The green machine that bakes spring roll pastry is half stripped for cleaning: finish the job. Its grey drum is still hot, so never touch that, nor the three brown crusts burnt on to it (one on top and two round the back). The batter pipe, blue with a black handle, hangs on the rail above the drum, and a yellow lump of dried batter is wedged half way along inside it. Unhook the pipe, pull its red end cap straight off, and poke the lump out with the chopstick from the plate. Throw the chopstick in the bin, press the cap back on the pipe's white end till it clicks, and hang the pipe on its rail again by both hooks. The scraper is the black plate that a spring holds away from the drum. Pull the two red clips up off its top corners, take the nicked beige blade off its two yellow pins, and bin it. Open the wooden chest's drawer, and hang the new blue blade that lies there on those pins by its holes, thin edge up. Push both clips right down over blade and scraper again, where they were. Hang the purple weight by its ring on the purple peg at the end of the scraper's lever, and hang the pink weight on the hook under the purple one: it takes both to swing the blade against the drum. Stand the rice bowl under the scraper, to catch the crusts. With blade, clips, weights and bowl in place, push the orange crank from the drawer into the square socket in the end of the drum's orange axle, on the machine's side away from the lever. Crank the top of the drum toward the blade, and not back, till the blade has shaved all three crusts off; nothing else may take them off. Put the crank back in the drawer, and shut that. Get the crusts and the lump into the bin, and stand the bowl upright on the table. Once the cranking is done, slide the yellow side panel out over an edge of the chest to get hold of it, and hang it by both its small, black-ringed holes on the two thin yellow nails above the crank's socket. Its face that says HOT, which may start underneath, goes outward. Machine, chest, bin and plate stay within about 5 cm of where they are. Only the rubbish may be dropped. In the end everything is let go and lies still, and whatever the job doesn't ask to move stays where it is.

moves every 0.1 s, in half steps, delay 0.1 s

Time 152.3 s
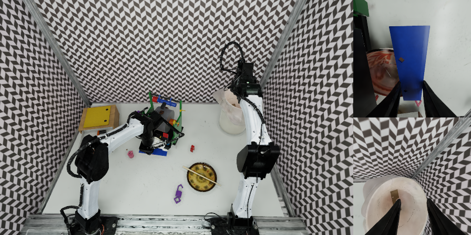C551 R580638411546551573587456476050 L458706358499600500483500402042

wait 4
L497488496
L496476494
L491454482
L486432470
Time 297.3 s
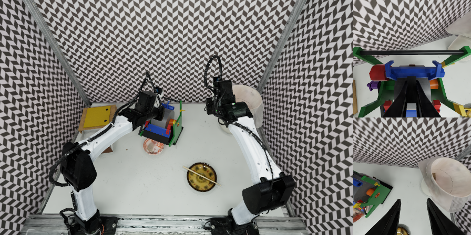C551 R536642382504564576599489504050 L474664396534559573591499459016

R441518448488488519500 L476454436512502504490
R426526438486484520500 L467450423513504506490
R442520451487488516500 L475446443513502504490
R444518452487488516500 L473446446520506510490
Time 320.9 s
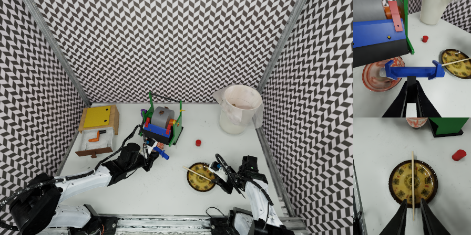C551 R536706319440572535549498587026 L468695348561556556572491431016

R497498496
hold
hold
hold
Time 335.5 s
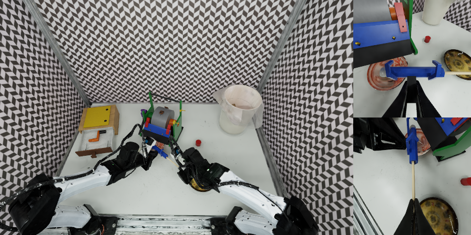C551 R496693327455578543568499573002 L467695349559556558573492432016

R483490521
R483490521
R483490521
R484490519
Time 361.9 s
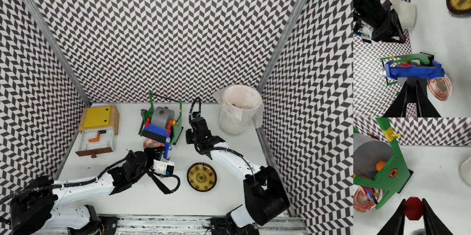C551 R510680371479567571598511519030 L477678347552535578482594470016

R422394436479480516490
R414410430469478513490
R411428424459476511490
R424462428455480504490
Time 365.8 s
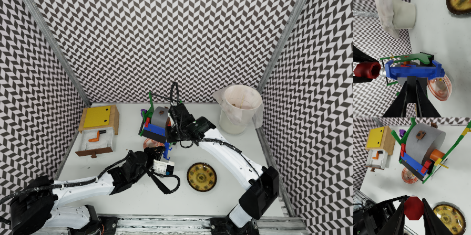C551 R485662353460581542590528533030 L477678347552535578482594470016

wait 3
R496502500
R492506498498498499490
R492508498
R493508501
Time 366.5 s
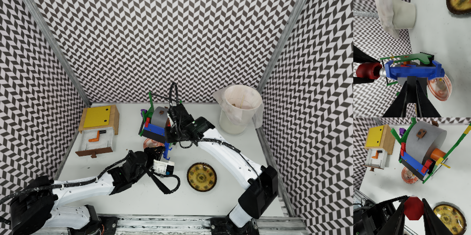C551 R484663353460582541590527533030 L477678347552535578482594470016

R496502500
hold
R496504498498500499490 L500498500
R495510497 L500496500501498498490
R496520494495498497490 L501488503504498496490
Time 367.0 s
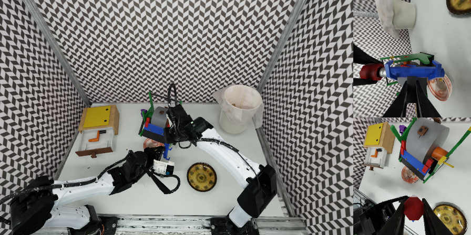C551 R483664352461583540590527533030 L477678347552535578482594470016

R498526490493498496490 L503480504505498494490
R500532487489498495490 L504472504507498490490
R501540480486496493490 L506466505508498488490
R500542478486496493490 L505464507508498488490
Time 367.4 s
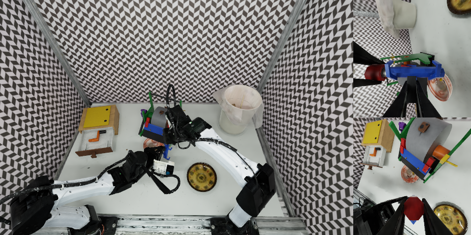C551 R483666352461583540591526533030 L477678347552534578482594471016

R502544474484496492490 L505460507509498487490
R503544477484496492490 L508460506509498487490
R503542477484496492490 L508460506509498487490
R502538479486498493490 L508458506509498487490
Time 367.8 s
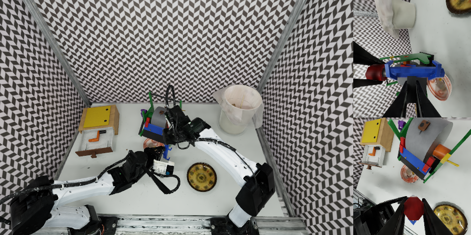C551 R483667352462584539591526533030 L477678347552535578481594470016

R503532481487498494490 L508456506510498485490
R503522486491498496490 L508464506508500488490
R501516489495498497490 L506470505507500490490
R499510493496500500490 L505474503506500492490
R499512493 L505474503506500492490
R499512493 L505480503505500494490
R500512491 L504486502503500495490
R500512491 L502492501502500496490
R500512491 L501498498501500498490
R500512491
R500512491
R501510494 L503496499
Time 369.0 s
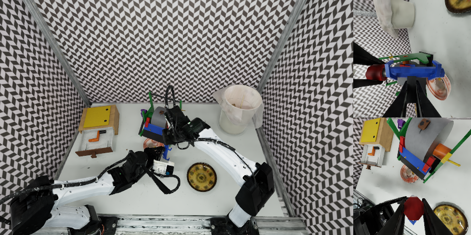C551 R483667352462584539591526533030 L477679347551536578480593470016

R501506494 L503494499
R501506494 L503492499
R501506494 L502492501
R501504494 L503492499
R501504494 L503492499
R501504494 L503492499
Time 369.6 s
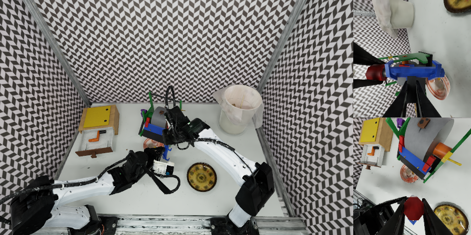C551 R482668352462584539591526533030 L476679347551536578480593469016

R501504494 L502492501
R501504494 L502492501
R501504494 L502492501
R501504494 L502492501
R502502496 L502494501
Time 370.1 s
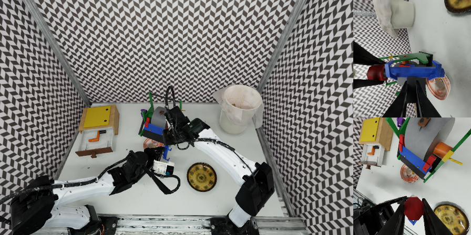C551 R482668352462584538591526533030 L477679347551536578481593470016

hold
hold
R501500498501500498522
R500500500501500498522
R500500500501500498520
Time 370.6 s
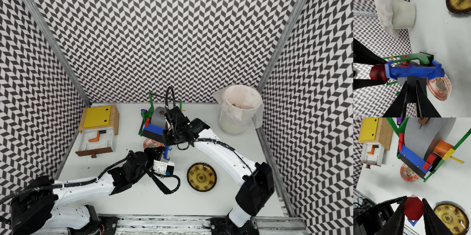C551 R483669351462585537591526533041 L477677347552533578483594471016

R499490511 L495516497496500507490
R498486517507502504500 L493524496493500510490
R498486517507502504500 L493524496493500510490
R498486517507502504500 L493524496493500510490
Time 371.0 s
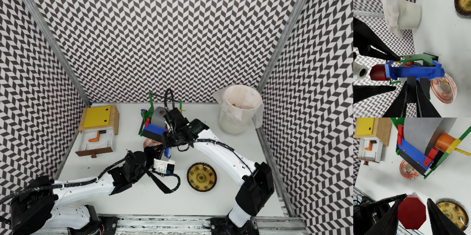C551 R483670349463586534591526533051 L478675348553530579485595473016

R497488514507502504500 L493520496494500508490
R496488512505500503500 L495514497497500505490
R497490510 L496508498
R499492506
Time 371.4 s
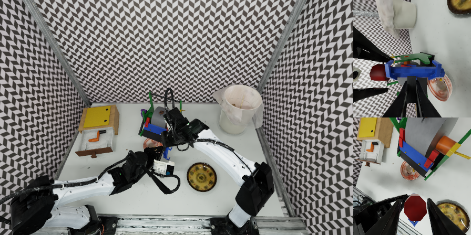C551 R482669350462585536590526534051 L477678347552534578482594471016

R500494504
hold
hold
hold
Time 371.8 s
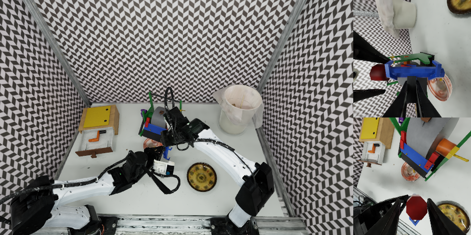C551 R482668351461585536590527534051 L477678347552534578482594471016

hold
hold
hold
L502496501
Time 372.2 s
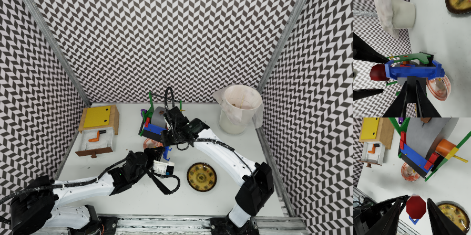C551 R482668351461585537590526534051 L477679347552535578482594471016

L502496501
L502496501
L501496503
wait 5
R502502501
R504502506500502500500
R502500505
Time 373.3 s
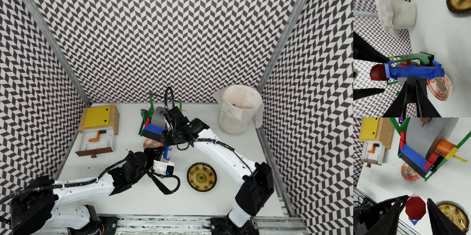C551 R482668351462585537590526534051 L477678347552534578482594471016

R501500503
hold
hold
R500500500500500500460
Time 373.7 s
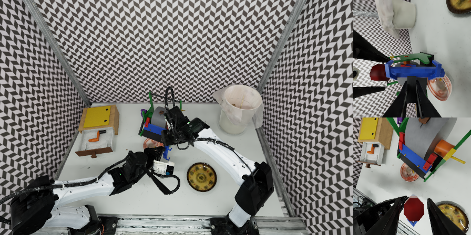C551 R482668352462585537591526533051 L477678347552534578482594471016

R498500499500500500460
R498498499502500501466
R500500500502500501470
R500500500500500500470
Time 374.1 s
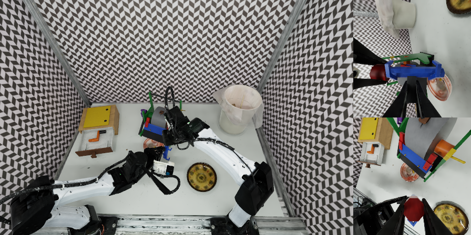C551 R482668352462585537591526533030 L477678347552534578482594471016

R500500500500500500470
R501508494496500498490 L502488501502500496490
R503518486493498496490 L504476504504498493490
R505526480489498495490 L506464505507498490490
R508536475484498492490 L507452508510498485490
R510542471482498491490 L509442509512498481490
R511546470480498490490 L512430513515498479490
R513546470481498488490 L512422513516498477490
R513546470481498488490 L513416515518498473490
R513546470480498490490 L513416515518498473490
R513546470480498490490 L513416513518498473490
R510536476484498492490 L514416512517498475490
R509524487490500493490 L514418512517498475490
R507510495495502497490 L512430513515498479490
R504500502500502500490 L508442511512498481490
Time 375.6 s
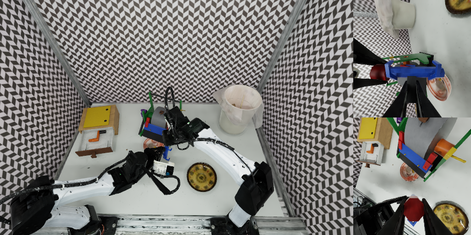C551 R482669351462585537591526533030 L477679347552535578481594471016

R504494506504502502490 L507458508509498487490
R501486512505502503490 L507470504504500491490
R500486509505502503490 L506470505504500491490
R497484510507502504490 L503480504503500495490
R497484510507502504490 L504488502502500496490
R498482513507502504490 L503494499501500498490
R498482513507502504490 L503496499
R498482513507502504490 L501502498497500501490
R498482513507502504490 L499508497
R498482513507502504490 L497512496496500504490
R497482510507502504490 L497516496496500504490
R497482510507502504490 L496520496495500506490
R497482510507502504490 L495520497495500506490
R497482510507502504490 L495520497495500506490
R496482509507502504490 L496520496495500506490
R497484510507502504490 L498520495495500506490
R497484510507502504490 L496520494495500506490
R498486508507502504490 L496520496495500506490
R496486507505502503490 L496522496495500506490
R499488506504500504490 L496520496495500506490
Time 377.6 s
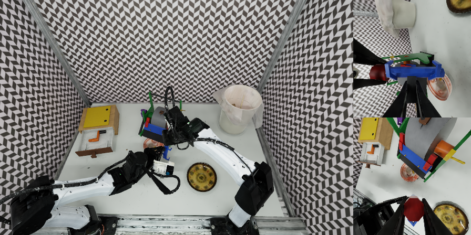C551 R482668352462585537591526533030 L477678347552534579481594471016

R499490506 L496520496495500506490
R500490504 L496520496495502506490
R500490504 L497520496495502506490
R498490504 L497520496495502506490
R498492504 L498520495495502506490
R498492504 L498520495495502506490
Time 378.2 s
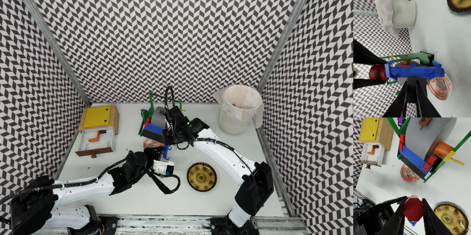C551 R482668352462584538591526533030 L476679347551535579481594470016

R499492502 L500516496496502504490
R500504491 L503498499
R500516482491498496490 L504488504505500494490
R501522480489498495490 L504484504505498494490
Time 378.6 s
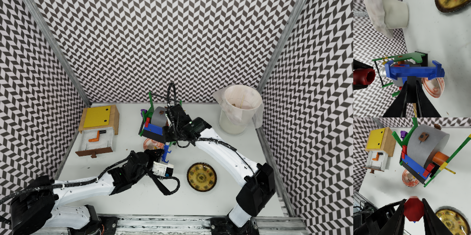C551 R482664355459580544590527533030 L476683346550541576476591466016

R503520481489498495490 L504484504505498494490
R504520484492498494490 L502486505505498494490
R502516487493498496490 L503488504504498496490
R500514491495498497490 L502492501
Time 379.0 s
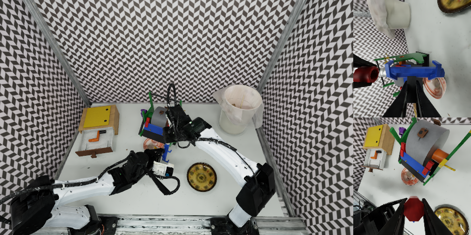C551 R483665354461582542591527533030 L476681346551539577478592468016

R498510495
R497510496
R496508498
R496506498
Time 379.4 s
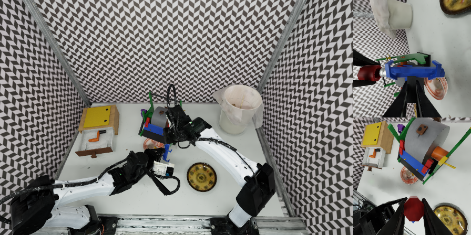C551 R483666353461583541591526533030 L477681346552538577479593469016

R498506499
R497506501
R499506502
R499506502
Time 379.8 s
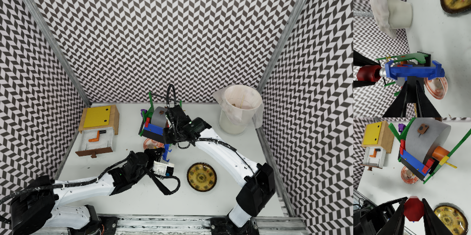C551 R483666353461583540591526533030 L476681346551538577479593469016

R501500503499500502490
R505496503498502504490
R507490504498502508490
R511484505500502509490
R509484504500502509490
R511484505501504507490
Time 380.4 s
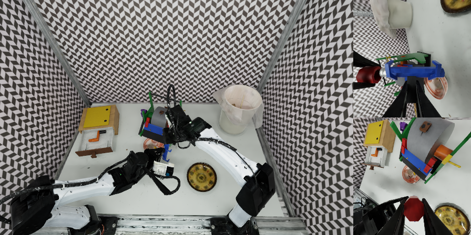C551 R482666353459583539590529533030 L476681346551538577479593469016

R507486504502504505490
R507484504
R507484504
R507484504
R507486504
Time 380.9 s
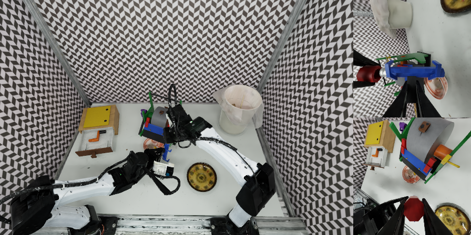C551 R483666353459583538590530533030 L476681346551538577479593469016

R505486503
R504486500
R500492500
hold
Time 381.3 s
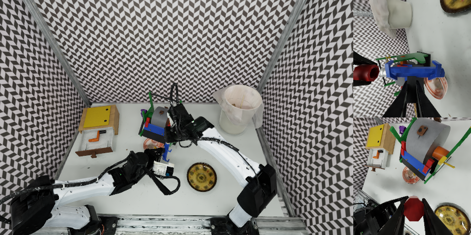C551 R483664353458582539590531532030 L476681346551538577479593469016

hold
hold
hold
R499514497
R498522495
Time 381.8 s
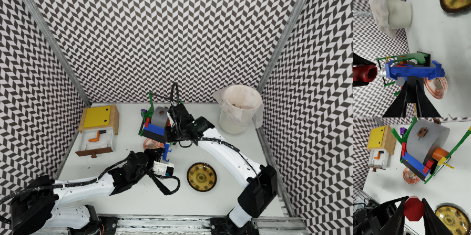C551 R483664353458581540590531532030 L476681346551538577479592468016

R496522494
R496512496
R496500500
R496496500
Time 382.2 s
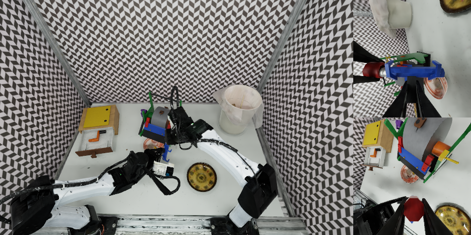C551 R484668353459582539590531531030 L476681346551538577479592468016

R493502496
R492508494
R493516487501498498490 L502498501
R493522483497498496490 L504494502
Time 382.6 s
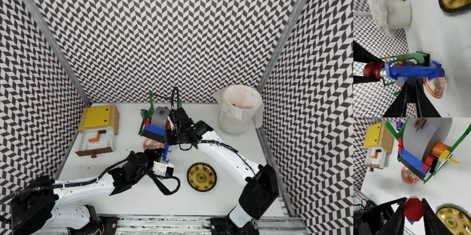C551 R484669353458581540590532531030 L476682346550539577478592468016

R495528479496496496490 L504484504504500493490
R496530478492496494490 L506476505506500492490
R496530476492496494490 L507468508508500488490
R496532476490496493490 L509462509509500487490
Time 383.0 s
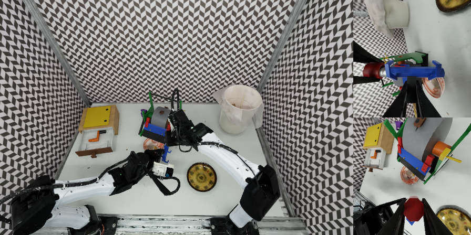C551 R483670353458581541590531531030 L476683346550541577476591467016

R496534473488496492490 L511456510510500485490
R496536471487494491490 L513450511511500483490
R496536471487494491490 L512446513513500482490
R496536471487494491490 L513444513514500480490
R496536471487494491490 L513444513514500480490
R496534471487494491490 L513444513514500480490
R496534471487494491490 L513444513514500480490
R497534474488494492490 L513442513514500480490
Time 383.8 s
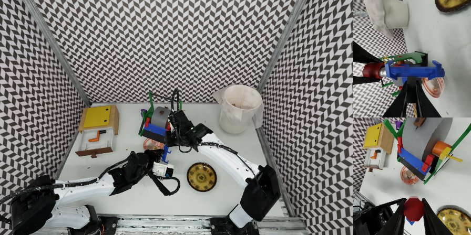C551 R483671352458581541590531531030 L476683346550541577476591467016

R503530481488496492490 L513444513513500482490
R505522489492498494490 L509454509510498485490
R505520489492498494490 L509454509510500485490
R504522491492498494490 L509454509510500485490
R504520491492498494490 L509456509509498487490
R505520489492498494490 L509456509509500487490
R504516493494498495490 L508464506508500488490
R503512495496500496490 L506472505506500492490
R504512493494500495490 L506474505506500492490
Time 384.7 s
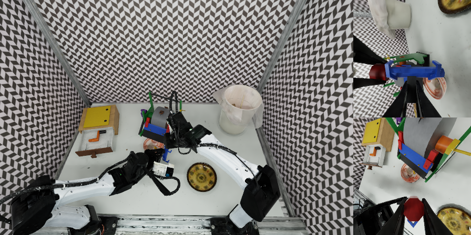C551 R482672351458581540590531532030 L476682346551539577478592468016

R503510495495500497490 L505480503505500494490
R502508496 L504486502504500496490
R502508496496500498490 L503490499
R504504497 L503496499501500498490
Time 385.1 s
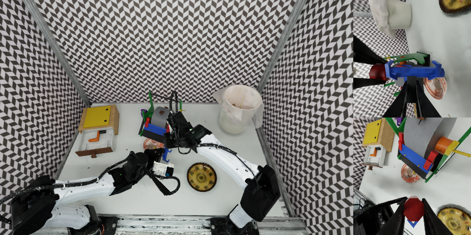C551 R482672351458581540590531532030 L476681346551538577478592468016

R503502499 L501504498500500500490
R503502499498500499490 L499508497
L499508497
R503504499 L497510496
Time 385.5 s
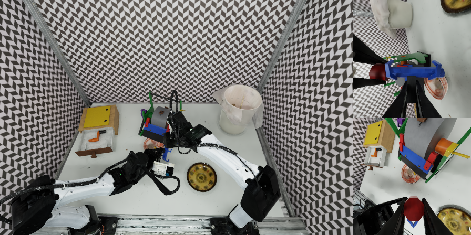C551 R482671351457581541589531532030 L476681346551537578479593469016

R504506497 L497510496
R502508496 L497512496
R502508496 L497512496
R504508497 L497512496
R504508497 L497512496
R504508497 L497514496
R503504499 L496518496
R504500500 L495522493
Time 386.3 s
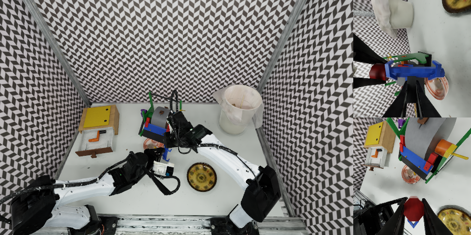C551 R482670351457580541589531532030 L476680346551536578480593470016

R506500501 L496522494496500504490
R506500501 L496520496495500506490
R506502501 L496522496494500508490
R506502501 L496524496494500508490
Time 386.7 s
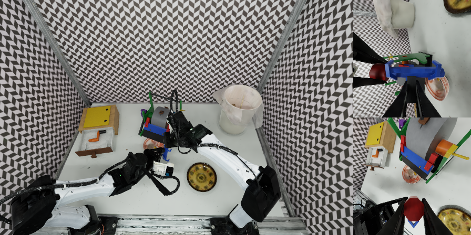C551 R482670351457580541589532532030 L476680346552535578482594471016

R506502501 L496524496494500508490
R506502501 L496522496494500508490
R506504501 L494524495494500508490
R504504502 L493524496494500508490
R503504504 L493524496494500508490
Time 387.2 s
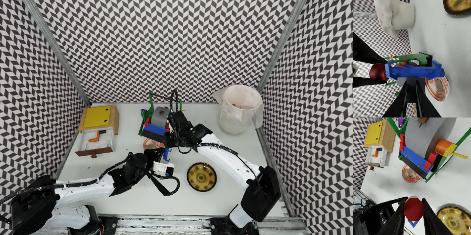C551 R482670351457581540589531532030 L477680346553535578482594471016

R503504504 L493524496496500509490
R503502504 L493522496496500509490
R501498503 L495518497496498507490
R501496503 L495518497496498507490
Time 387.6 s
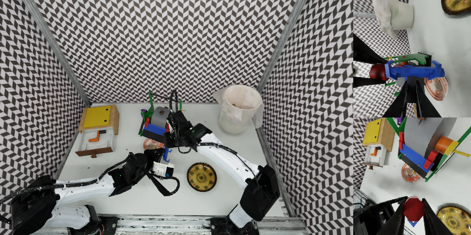C551 R482671351458582539590531532030 L477681346552536577481593470016

R500496504 L494516499497498505490
R500496504 L494514499497498505490
R498494504 L494514499497498505490
R498494504 L494514499
R498494504 L493514501
R500494504 L494514499
R498494504 L494514499
R498494504 L496512500
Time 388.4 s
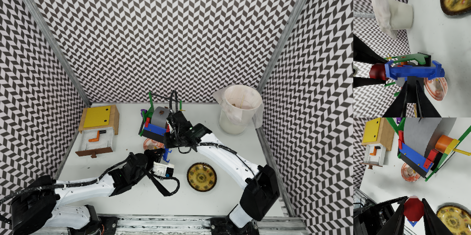C551 R483671350458582538590531532030 L477681346552536577480593470016

R498494504 L496512500
R500494504 L497512496
R500494504 L497512496
R498494504 L496512498
R498492504 L496514498
R500488504 L496516496
R500488504 L496516496
R498488504 L496516496
R498488504 L496516496
R498488504 L496516496
R498486504 L497514496
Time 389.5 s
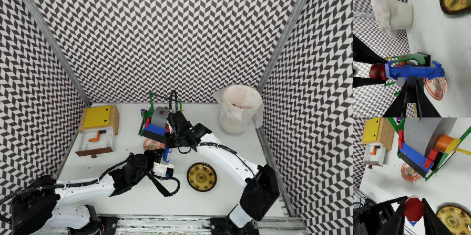C551 R483672350458583538590531532031 L477681345552536577480593470016

R497484505 L496512498
R497484505 L496512498
R497484505 L496512498
R497486505 L496512498
